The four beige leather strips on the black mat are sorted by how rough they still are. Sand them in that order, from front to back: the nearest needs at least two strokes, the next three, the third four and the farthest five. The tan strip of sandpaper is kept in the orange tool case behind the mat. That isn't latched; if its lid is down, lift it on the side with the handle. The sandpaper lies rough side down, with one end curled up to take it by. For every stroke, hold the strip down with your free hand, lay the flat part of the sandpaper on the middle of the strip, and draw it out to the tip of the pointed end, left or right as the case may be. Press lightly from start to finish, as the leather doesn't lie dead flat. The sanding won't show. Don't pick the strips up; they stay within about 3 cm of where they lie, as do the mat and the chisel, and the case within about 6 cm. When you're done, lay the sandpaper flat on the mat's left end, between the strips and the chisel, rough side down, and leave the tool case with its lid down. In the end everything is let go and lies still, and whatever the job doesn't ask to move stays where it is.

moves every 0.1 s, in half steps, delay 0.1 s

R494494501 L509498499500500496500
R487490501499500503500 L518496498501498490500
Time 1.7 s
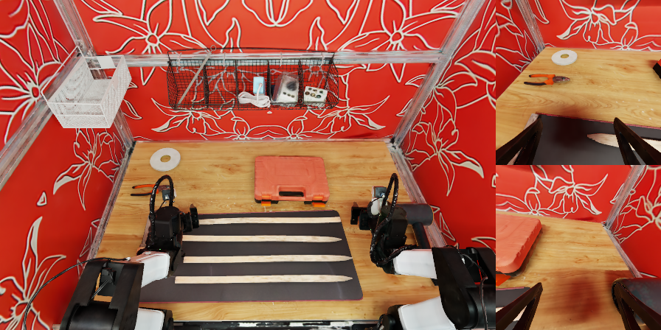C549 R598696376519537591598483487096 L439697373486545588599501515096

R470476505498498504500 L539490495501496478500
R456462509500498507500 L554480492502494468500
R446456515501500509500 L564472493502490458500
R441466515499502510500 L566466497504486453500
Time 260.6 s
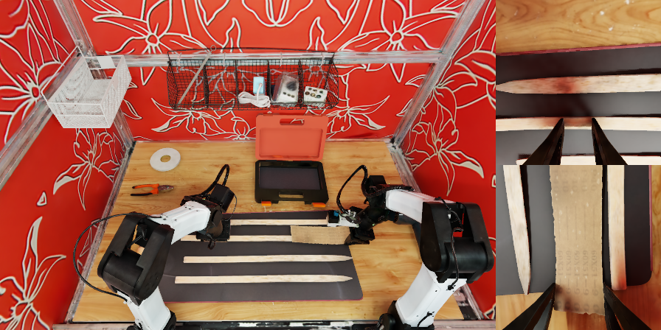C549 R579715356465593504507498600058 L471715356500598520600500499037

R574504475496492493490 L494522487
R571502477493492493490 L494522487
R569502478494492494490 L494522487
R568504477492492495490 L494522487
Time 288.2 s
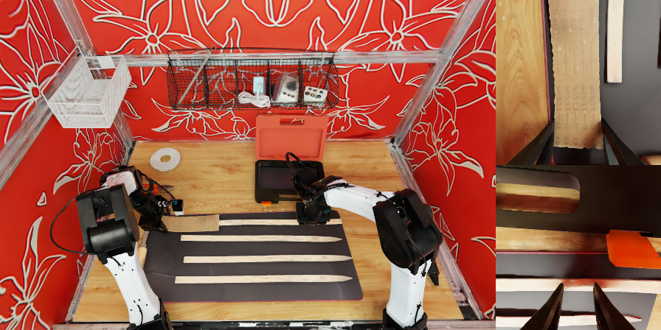C549 R548715369504598518600495501038 L427715367537593498501498400058

R502520496 L488504491495502503490
R502520496 L489504493495502503490
R502520496 L490504492495502503490
R502520496 L490504492495502503490
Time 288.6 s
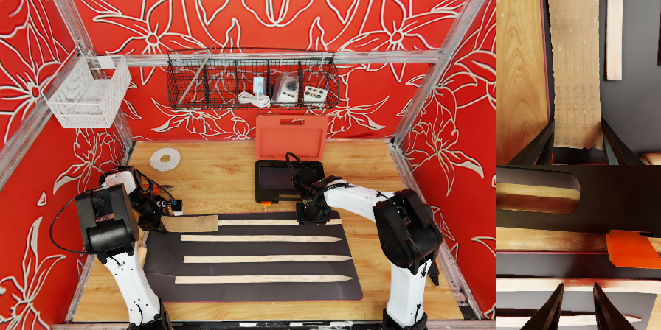C549 R548715369504598518600495501038 L426715367536593498500497400058

R502520496 L493502493
R502520496 L496502493
R502520496 L497502495
R502520496 L500502496
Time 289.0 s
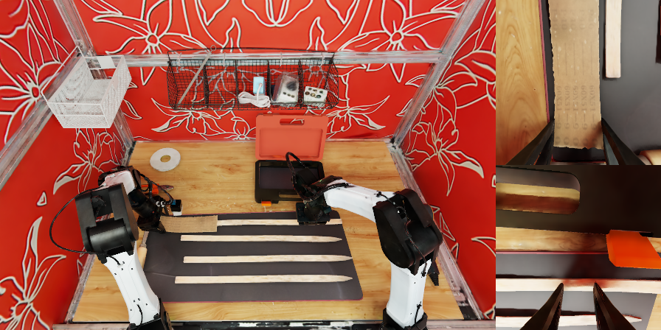C549 R548715369504598518600495501038 L425715367536593497500497400058

R502520496 L500502496
R502520496 L500502496
R502520496 L498502497
R502520496 L500502496
R502520496 L500502496
R502520496 L500502496
R502520496 L501502497
R502518496
R502518496
R502518496
R502518496
R502518496
R502518496
R502518496 L487498498
R502520496 L475494497
R502518496 L477478498
R502518496 L481462500
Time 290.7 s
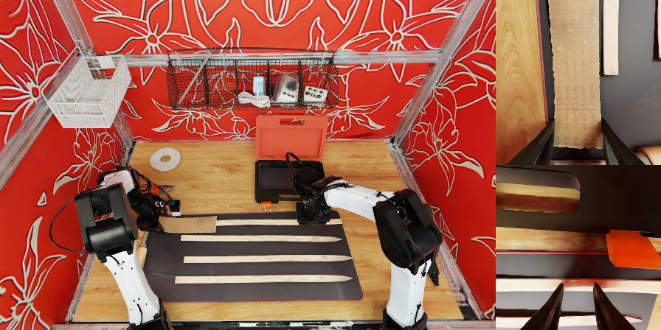C549 R548715369504598518600495501038 L424715366536593495499495400058

R502518496 L494450506
R502518496 L509442511507498496490
R502518496 L538448516508496495490
R502518496 L562452520513496494490
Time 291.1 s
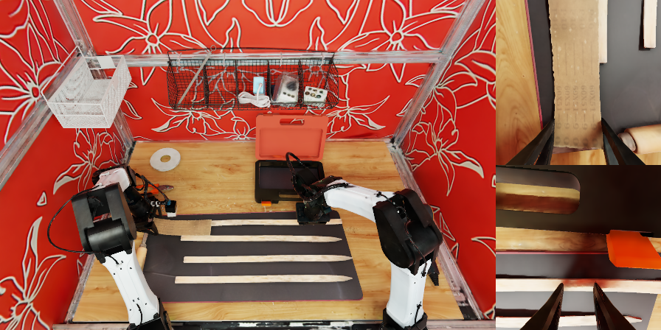C549 R548715369504598518600495501038 L420713363532594489498489401058

R502518496 L586454524514496496490
R502518496 L605456524516496495490
R502518496 L610462528517492497490
R502518496 L585466530517488494490
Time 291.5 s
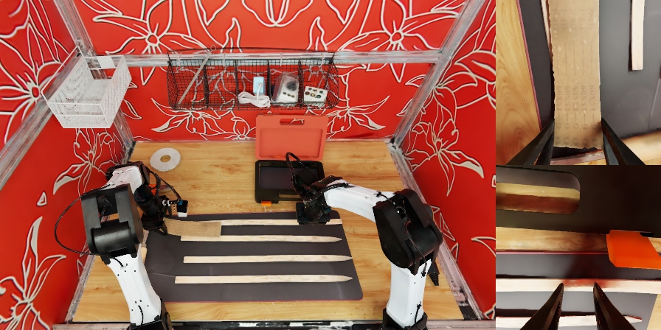C549 R548715369504598518600495501038 L431711363529595486495487401058

R502518496 L584468533518486491490
R502518496 L589468534519488488490
R502518496 L603468533519488488490
R502518496 L593466532519490486490
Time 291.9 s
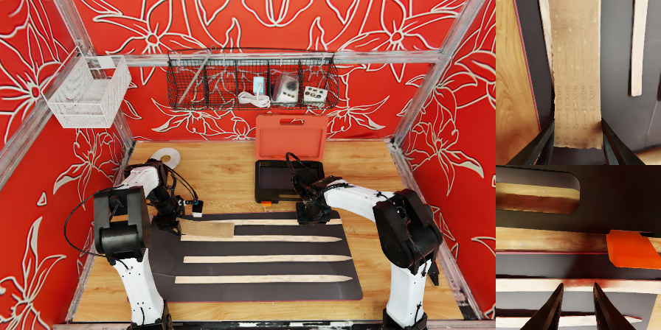C549 R548715369504598518600495501038 L442711363526596486496486401058

R502518496 L597466531520488483490
R502518496 L602466531518488479490
R502518496 L613466531517488478490
R502518496 L602466531517490478490
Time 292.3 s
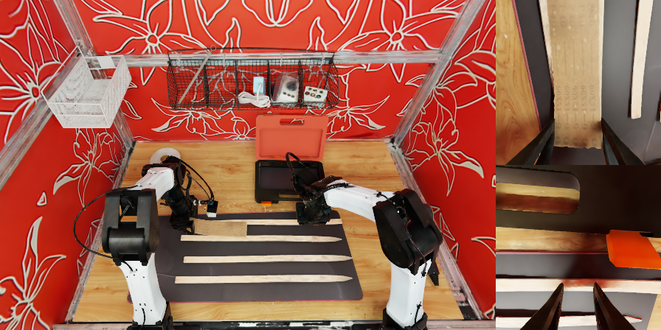C549 R548715369504598518600495501038 L453711363524596487496487401058

R502518496 L608464529516490476490
R502518496 L610464528515488474490
R501520494 L620464529515488474490
R501518494 L608464529515490474490
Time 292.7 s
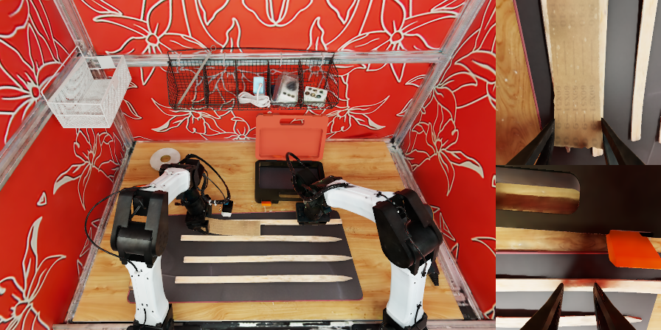C549 R548715369504598518600495501038 L464711364524596488496488401058

R502518496 L609468531515490474490
R502520496 L604472534512490474490
R502518496 L603474537512490474490
R502518496 L599476535510492475490
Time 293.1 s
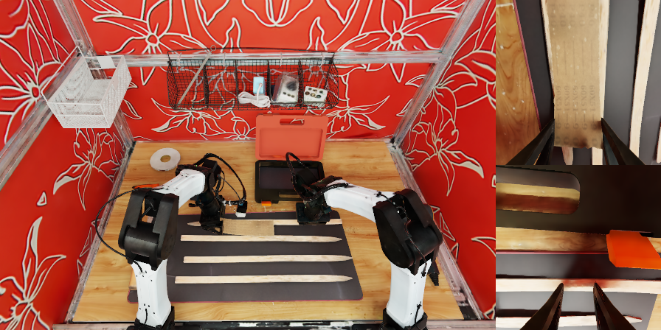C549 R548715369504598518600495501038 L475711364525596490497490401058

R501518494 L591478528510492475490
R501520494 L574474527510492475490
R502518496 L565476525509492476490
R502518496 L564476526509494476490
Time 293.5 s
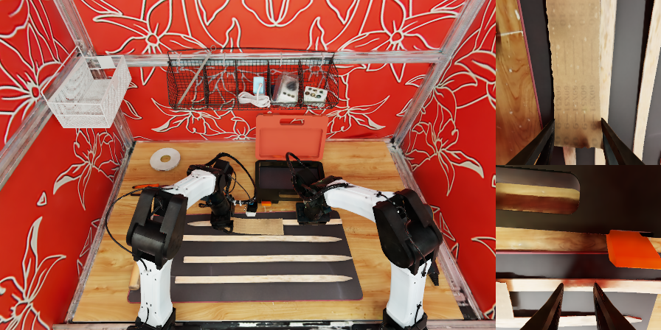C549 R548715369504598518600495501038 L482712365525596491498491400058

R501518494 L565478525509496476490
R502518496 L567478524509496476490
R502518496 L566478523507496477490
R502518496 L566478523507496477490
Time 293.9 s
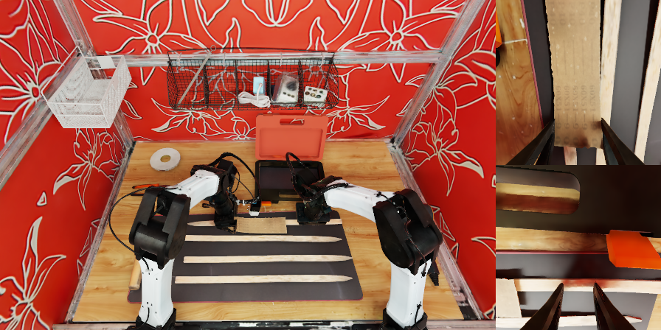C549 R548715369504598518600495501038 L485712365525596492499492400058

R502518496 L563480522507498477490
R501518494 L557480519507498477490
R501518494 L552478519507498477490
R502518496 L551478518507498477490
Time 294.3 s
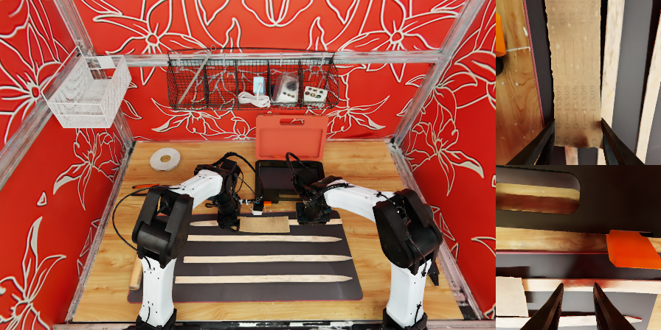C549 R548715369504598518600495501038 L487713366526596492499492400058

R502518496 L549478519507498477490
R501518494 L549478519507498477490
R502520496 L548478517507498477490
R502518496 L544478515505500478490
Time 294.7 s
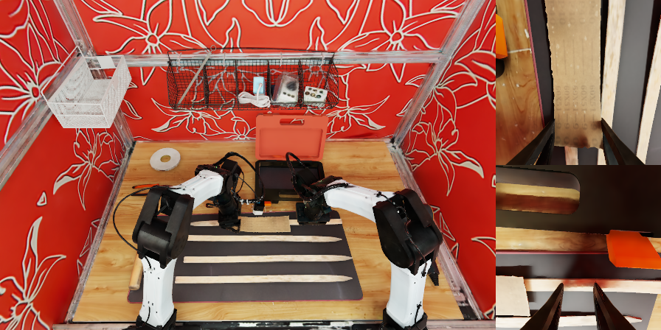C549 R548715369504598518600495501038 L488713366527596493500493400058

R501518494 L533478512503500482490
R502518496 L521482508502500487490
R501518494 L511490503499500491490
R502518496 L502496496
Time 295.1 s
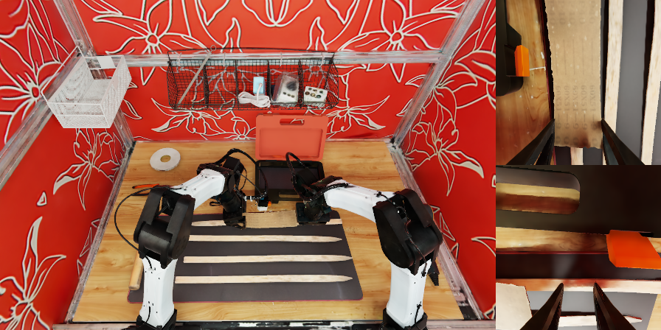C549 R548715369504598518600495501038 L493710368534594495500495400058

R501520494 L498498497
R502518496 L498500497
R502518496 L496500498
R501518494 L496500498
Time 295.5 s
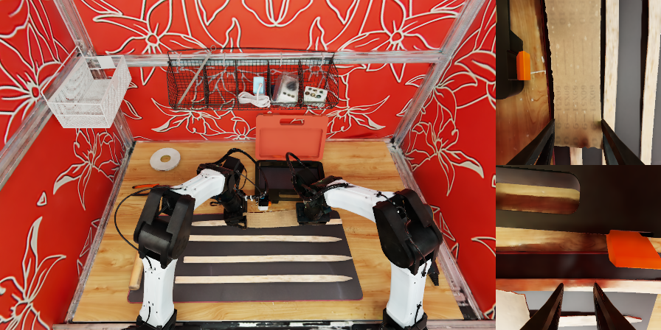C549 R548715369504598518600495501038 L494710368536593494499494400058

R501520494 L496500498
R502520496
R502518496 L496508498502500511490
R502518496 L494516499503500517490
R501518494 L488522500503500517490
R501518494 L484526501501500513490
R502518496 L473526502501498509490
R502518496 L467528500500498507490
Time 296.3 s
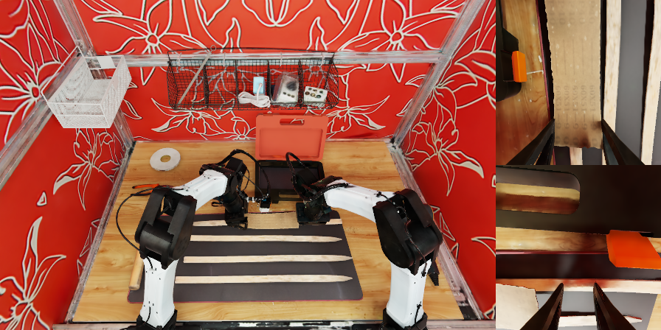C549 R548715369504598518600495501038 L494711368532595495498496400058

R501518494 L453526496500498507490
R502518496 L442520498500500507490
R502518496 L433512499
R501520494 L428504498
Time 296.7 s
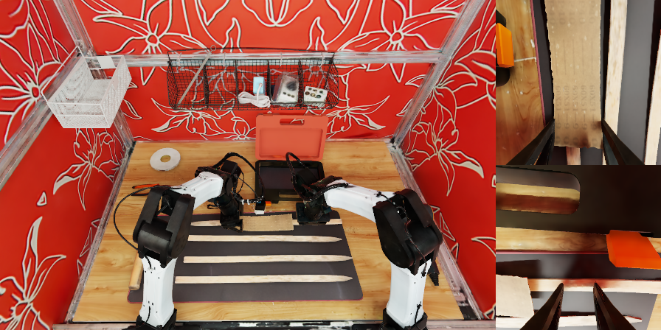C549 R548715369504598518600495501038 L489714367532595494499494400058

R501518494 L418504492503500505490
R501518494 L413504488502500503490
R502518496 L414502487
R501518494 L420502489
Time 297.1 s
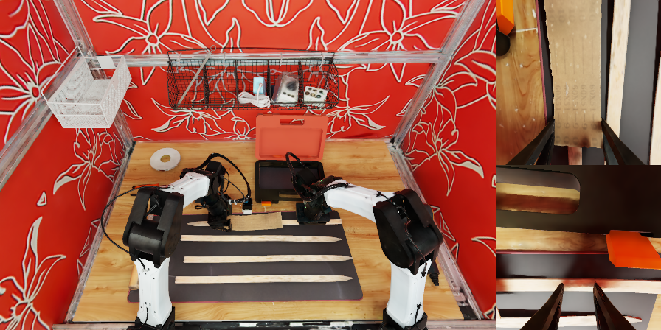C549 R548715369504598518600495501038 L479715368534594496501495400058

R501520494 L423504487501506506490
R502518496 L423504487500506507490
R502518496 L421502483499506510490
R501520494 L418500482498504513490
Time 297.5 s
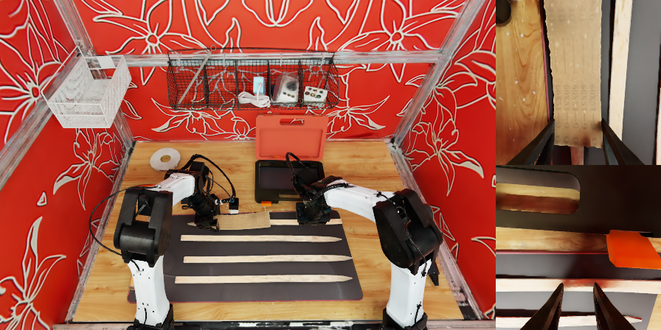C549 R548715369504598518600495501038 L469715369535594497501496400058

R501518494 L422500480498504515490
R502520496 L421498479496504517490
R502518496 L421500479496506517490
R501518494 L418500478496506517490
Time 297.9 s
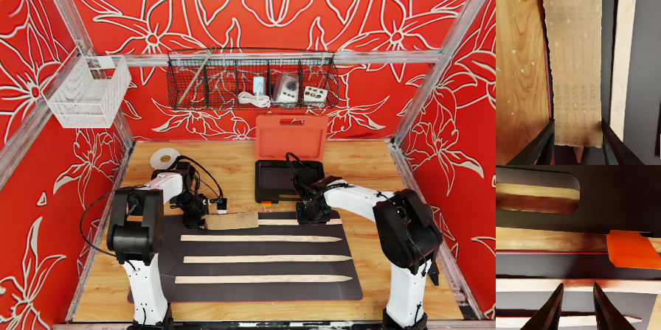C549 R548715369504598518600495501038 L459715369533595498501497400058

R501520494 L416500479496504517490
R501520494 L417500481497504514490
R502520496 L417500481497504514490
R502518496 L418500482496506512490
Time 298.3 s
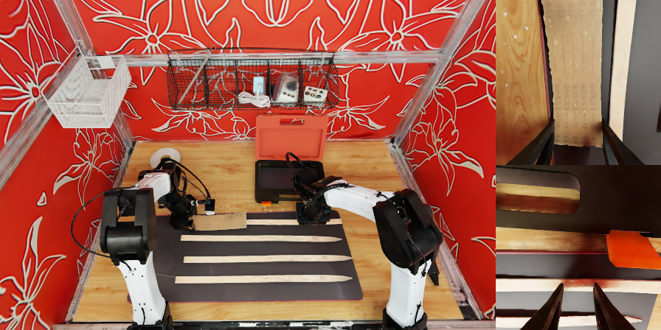C549 R548715369504598518600495501038 L449716368530595498502497400058

R501518494 L421500483496506512490
R501520494 L422500485496506512490
R502518496 L426502487496506512490
R502518496 L428504486495506510490
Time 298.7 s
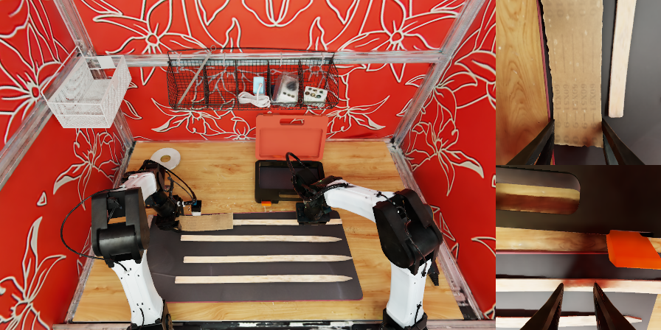C549 R548715369504598518600495501038 L437715368527596499502498400058

R502518496 L429506485492506510490
R501518494 L428506483491506508490
R502518496 L438502484492506505490
R501518494 L449498482492506505490
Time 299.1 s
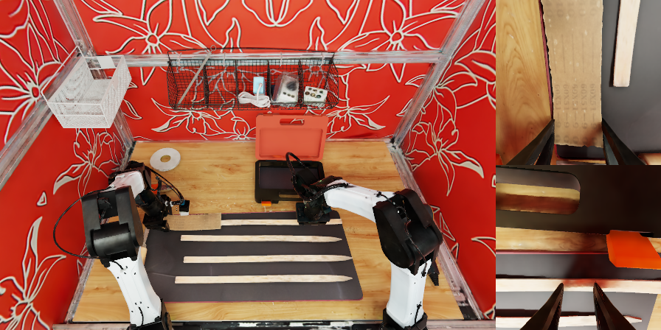C549 R548715369504598518600495501038 L427715368524597500502499400058

R501520494 L468482480490506504490
R502518496 L483470480490506504490
R501520494 L495462480489504502490
R501518494 L499456479492504503490
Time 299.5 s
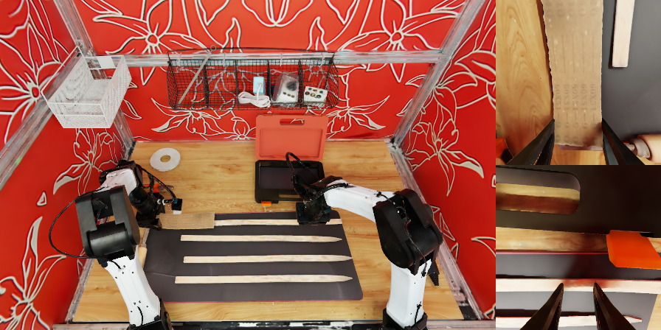C549 R548715369504598518600495501038 L422712369523597499501499400058

R501518494 L522464479492502503490
R502520496 L545472481494502506490
R502518496 L568476484497502507490
R502518496 L584482483495500508490
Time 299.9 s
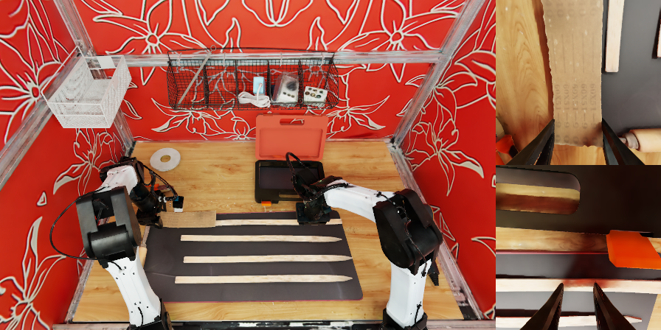C549 R548715369504598518600495501038 L426709368523597498499498400058

R501518494 L585488485497496507490
R501518494 L557492490497492507490
R501518494 L554494492499492506490
R502520496 L561492495500492504490
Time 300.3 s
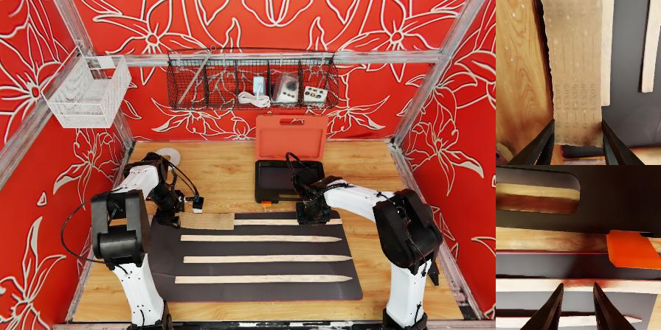C549 R548715369504598518600495501038 L441708367522597495496496400058

R502520496 L574492494500492504490
R501518494 L562490494501494502490
R501518494 L562492494501492502490
R502518496 L565492495500492500490
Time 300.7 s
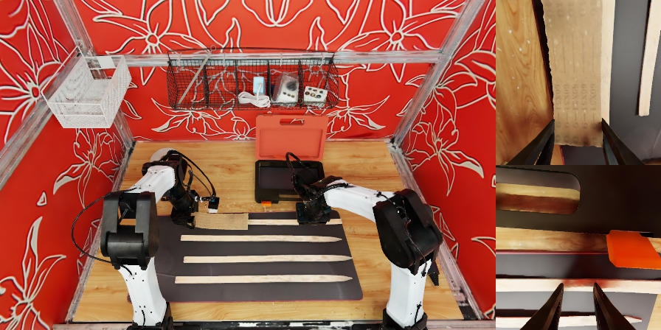C549 R548715369504598518600495501038 L452708367521598495495496400058

R501518494 L576492497502492499490
R502518496 L566492497502494499490
R501518494 L568492500502492496490
R501518494 L570492503502492496490
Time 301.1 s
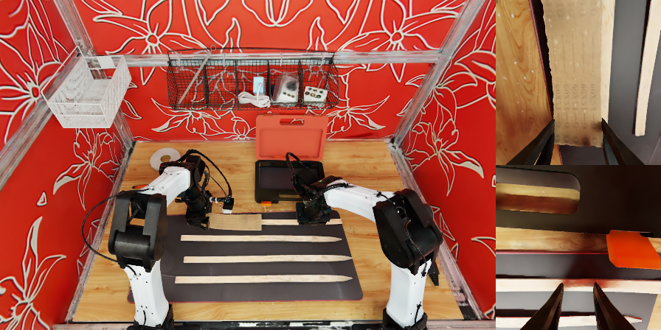C549 R548715369504598518600495501038 L464708367521598495495496400058

R501518494 L580492504501492494490
R502518496 L570492506502494496490
R502518496 L570498511501492497490
R501518494 L565508509499492498490
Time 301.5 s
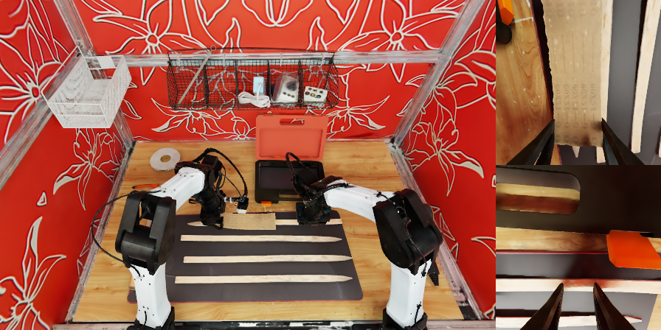C549 R548715369504598518600495501038 L476707366523597496495497400058

R502518496 L560514510497492499490
R501520494 L554514507497492499490
R501520494 L546510506499494498490
R502518496 L529506508500494500490
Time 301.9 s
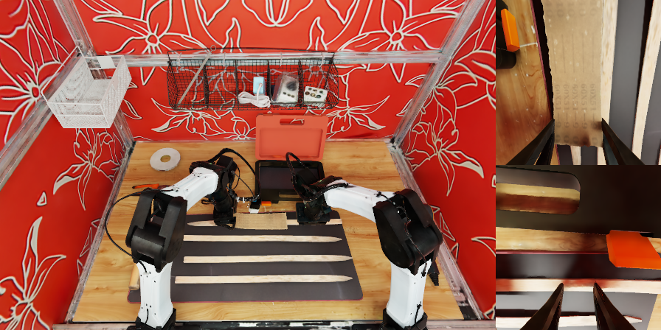C549 R548715369504598518600495501038 L485708367523597496497496400058

R501518494 L524506509
R501518494 L522506510
R501518494 L523508507
R502520496 L521508508
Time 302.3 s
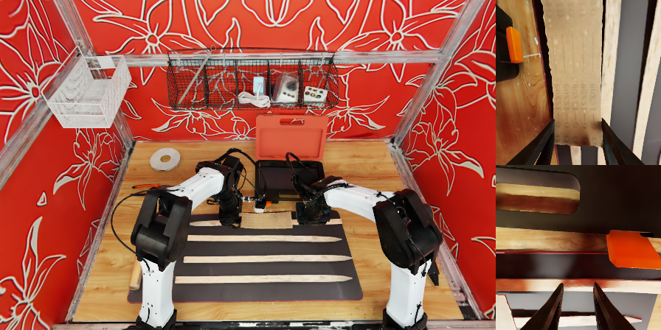C549 R548715369504598518600495501038 L489709367524597496498496400058

R502518496 L519508507
R501518494 L520508509
R502518496 L519508507
R502518496 L513508506
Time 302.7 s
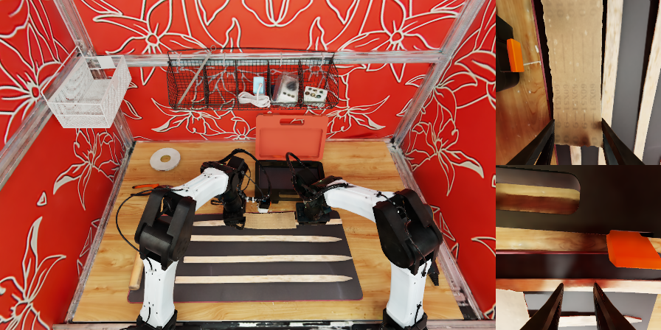C549 R548715369504598518600495501038 L491709367524597495498496400058

R501518494 L506506506
R501518494 L501504506
R502518496 L501504506
R502518496 L501504506
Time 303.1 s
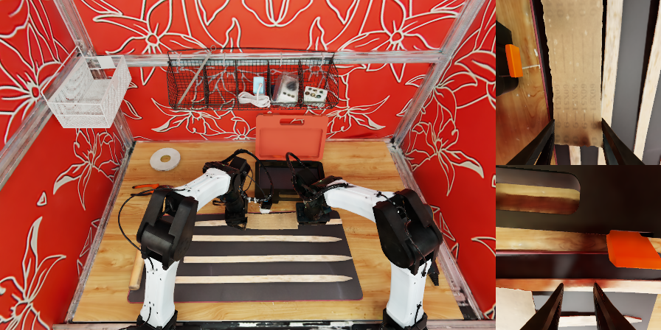C549 R548715369504598518600495501038 L493710367524597495498495400058

R502518496 L501504506
R501518494 L501504506
R501518494 L500504504
R501518494
